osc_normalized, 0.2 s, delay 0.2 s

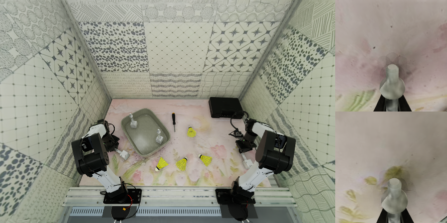R 245 -422 26, -17 -4 -99, 17 -99 1, 15. L 263 410 23, -3 -6 -100, 87 -49 0, 15. Camera -108 56 863, 64 1 -77, 0 -100 -1

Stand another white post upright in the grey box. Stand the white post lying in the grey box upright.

[0.044, -0.022, 0.091, -0.021, -0.042, -0.001, 1.00, 0.045, 0.020, 0.090, 0.020, -0.040, 0.000, 1.00]
